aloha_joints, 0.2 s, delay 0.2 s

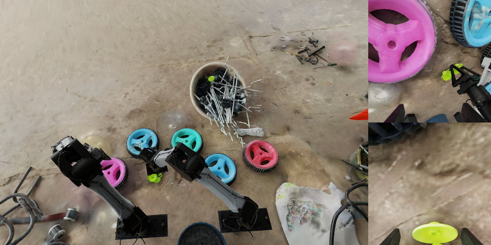R joints 53 159 102 -20 4 42, 320 182 22, 20 14 -97, 18 -98 -10, 66. L joints 45 129 87 -61 23 10, 302 421 195, 13 -41 -90, 57 -71 41, 63. Camera -130 34 1160, 56 -2 -83, -6 -100 -1
[0.783, 2.255, 1.526, -1.061, 0.399, 0.182, 0.66, 0.918, 2.767, 1.785, -0.353, 0.078, 0.729, 0.69]

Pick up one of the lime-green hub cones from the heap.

[0.783, 2.255, 1.526, -1.061, 0.399, 0.181, 0.66, 0.913, 2.770, 1.785, -0.349, 0.078, 0.729, 0.66]
